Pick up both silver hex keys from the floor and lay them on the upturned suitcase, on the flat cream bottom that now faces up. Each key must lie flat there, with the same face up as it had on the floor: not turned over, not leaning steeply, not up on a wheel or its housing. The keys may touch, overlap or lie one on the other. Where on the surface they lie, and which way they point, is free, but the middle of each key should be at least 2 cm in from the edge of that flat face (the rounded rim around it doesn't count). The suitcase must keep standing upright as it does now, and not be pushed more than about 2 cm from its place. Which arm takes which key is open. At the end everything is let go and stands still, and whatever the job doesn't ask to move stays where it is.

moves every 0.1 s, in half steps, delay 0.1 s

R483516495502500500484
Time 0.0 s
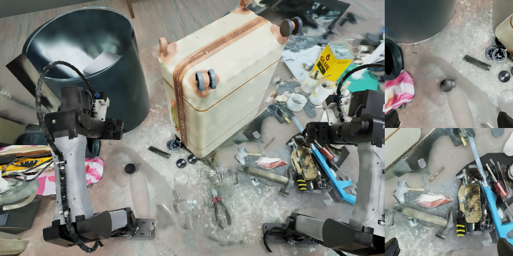C559 R600658337502587549600500497093 L426660342502589545600498498093

R465534492504500501484
R446548485506500499467
R439544486512502498475
R441540491516506499487
R465522501516508499500
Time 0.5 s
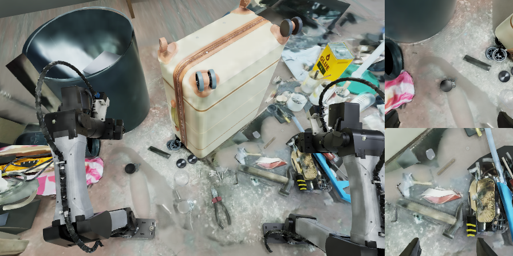C559 R590668333500587548600500501054 L426660342502589545600498498093

R467524507516510500481
R462530508516510499481
R445544500514508500489
R464526500512510500500
R467522505514512500492
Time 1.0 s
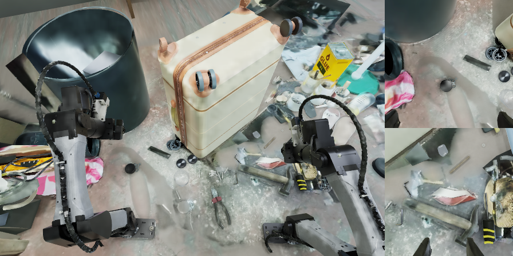C559 R579678330499585552600499503035 L426660342502589545600498498093

R463526506516512500493
R445544500516510500500
R465526503514510500500
R467524505516514500500
R463524504518512501500
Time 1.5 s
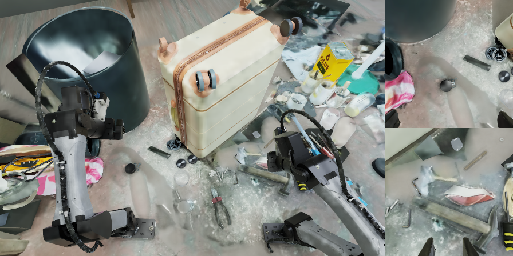C559 R569687328500583555600497503028 L426660342502589545600498498093

R448542496518510501500
R468528499516510502500
R471524502520512503500
R466528499522510503500
R453542489522506501500
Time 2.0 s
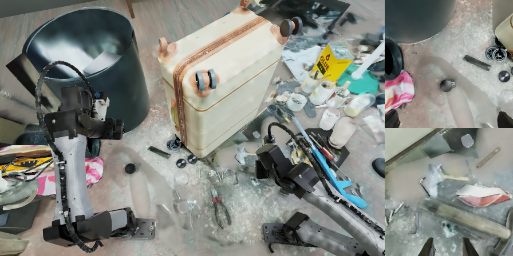C559 R561696326501580560600496503028 L426660342502589545600498498093

R468526495518508503500
R470526497519510505500
R466530495523510506500
R456548483524506502500
R471532491520508501500
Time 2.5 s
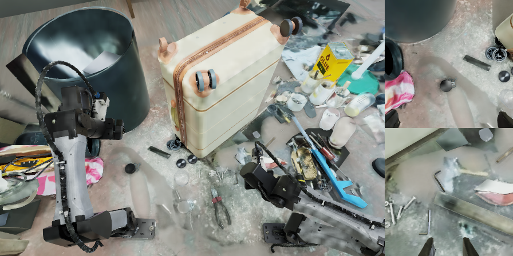C559 R552706321499575566600496506028 L426660342502589545600498498093

R475532502519510505500
R479530507521510507500
R477542503519506505500
R478538501517506505500
R481516507517506507500
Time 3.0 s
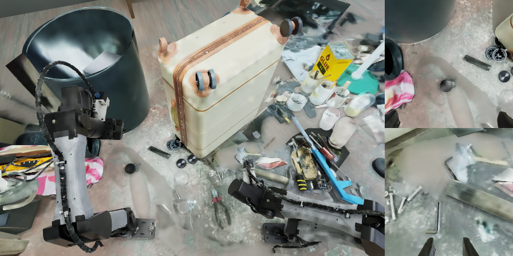C559 R547717317500571570600494507028 L426660342502589545600498498093

R486508514515506506500
R492508515514506504500
R498514514510506502500
R500514510508504499500
R500510510508504501500
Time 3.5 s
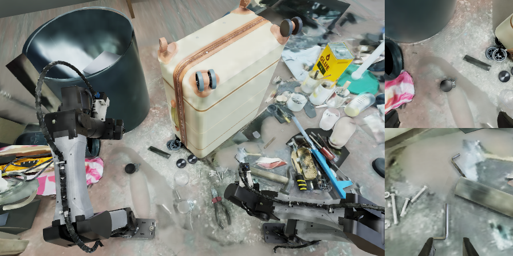C559 R544722318498569573600496506028 L426660342502589545600498498093

R500510510508504501500
R500512510508504499500
R503510509509504497500
R505504509509504497500
R505496507508504499500
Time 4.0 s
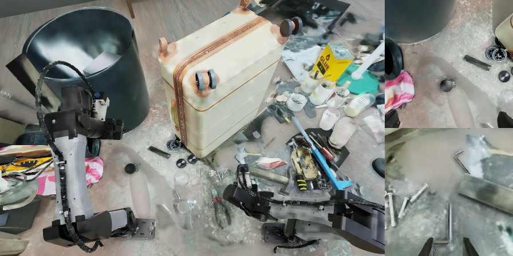C559 R543725319498568573600497505028 L426660342502589545600498498093

R507494507506504499500
R507496505507504497500
R509496505505504497500
R508496503505502497500
R506498501
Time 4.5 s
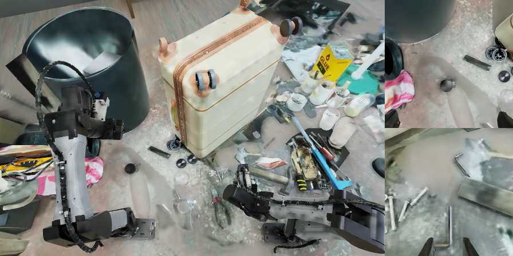C559 R543725319498566575600498504028 L426660342502589545600498498093

R506500501
hold
hold
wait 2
R496508515
R496514528
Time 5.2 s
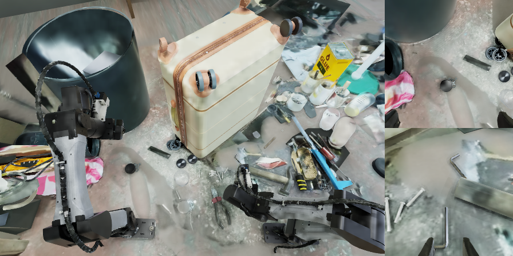C559 R544725320499565576600497504028 L426660342502589545600498498093

R492520535500496500500
R492526525498494500500
R486526512498492502500
R483524503497492504500
R486522500497494504500
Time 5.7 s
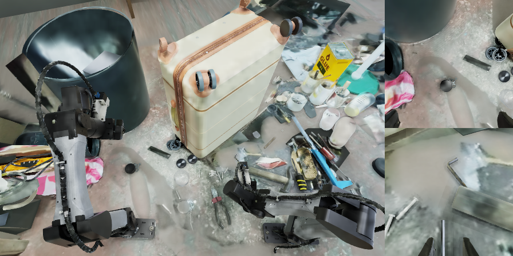C559 R544729324501564577600495503028 L426660342502589545600498498093

R488520500495496505500
R490520498495496503500
R490522496495496503500
R493522495495496503500
R492516497495496503500
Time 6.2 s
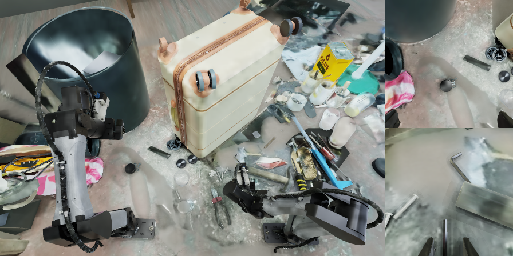C559 R544732324500564577600495504028 L426660342502589545600498498093

R492510499495496503500
R492510497496496501500
R495510495496496501500
R495510495496496501500
R499508496
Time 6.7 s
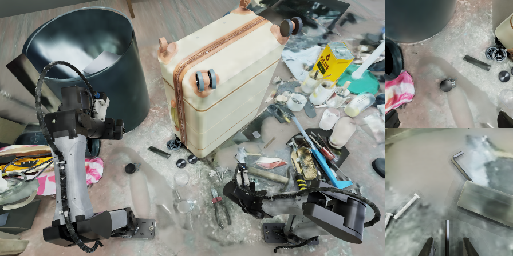C559 R543732324499564577600497504028 L426660342502589545600498498093

R499508496
R499508496
R501508496
R503508494
R503508494
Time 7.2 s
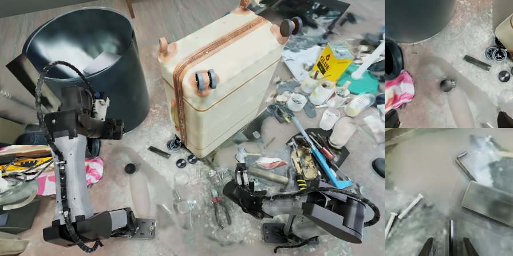C559 R542732324497564577600498505028 L426660342502589545600498498093

R505508495
R505506497496500497471
R505506497496500497471
R507506497497500495489
R507506497
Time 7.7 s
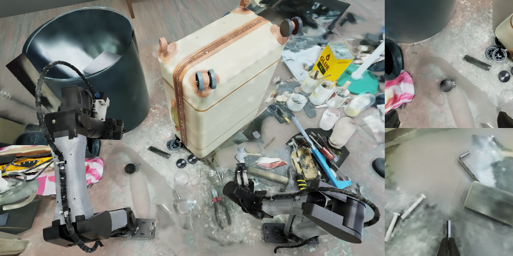C559 R542732324496564577600499506003 L426660342502589545600498498093

R507506497
R507504497
R507504497
R507504497
R507506497
R507506497
R507506497
R507504497
R507506497
R507506497
R507484497
R504462499
R498418502503496496497
R486374512512494500497
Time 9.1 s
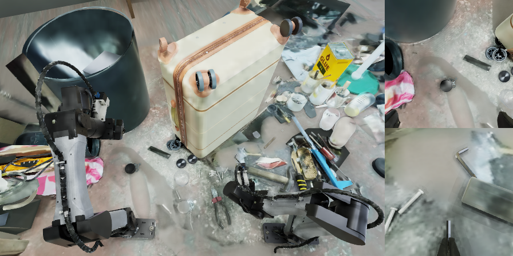C559 R543731323497567574600496507003 L426660342502589545600498498093

R472340524521492505497
R470332526524490504497
R480338525525490498497
R484340526527490496497
R487336528529490498497
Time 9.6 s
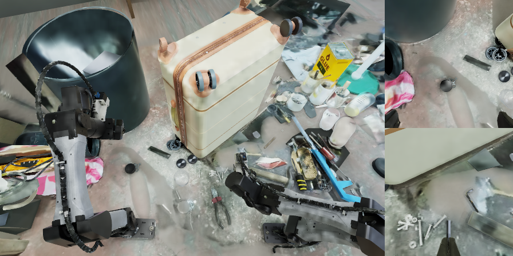C559 R536704326487560579599499517003 L426660342502589545600498498093

R491328533532490501497
R496322538532490505497
R502318539533490507497
R504318539531488509497
R502318537531486509497
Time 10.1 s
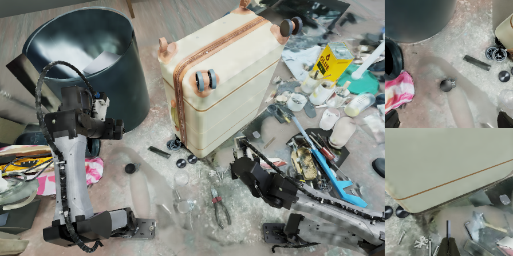C559 R534679332480550584597497525003 L426660342502589545600498498093

R505316535531484511497
R505316533530484513497
R505316533530482513497
R505318533530482513497
R501322535530482513497
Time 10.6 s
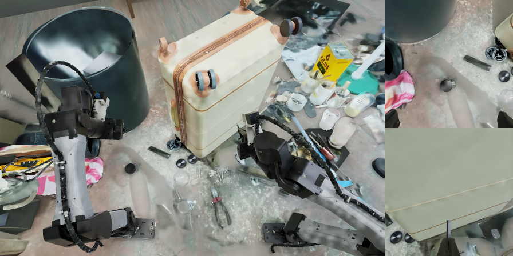C559 R535650340470537588594497533003 L426660342502589545600498498093

R501326533530482513497
R499324532530480515497
R499322532530480517497
R497320534530480517497
R493324533530480517497
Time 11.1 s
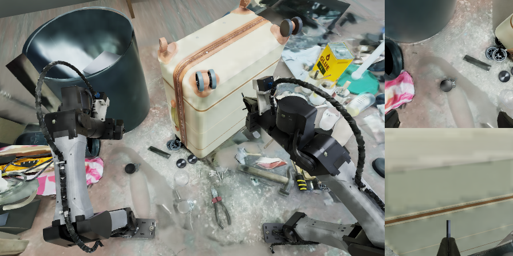C559 R535622350460524589591498541003 L426660342502589545600498498093

R488330537530480517497
R486338540530480517497
R473358555530482517497
R463378567530484517497
R455428566522490514497
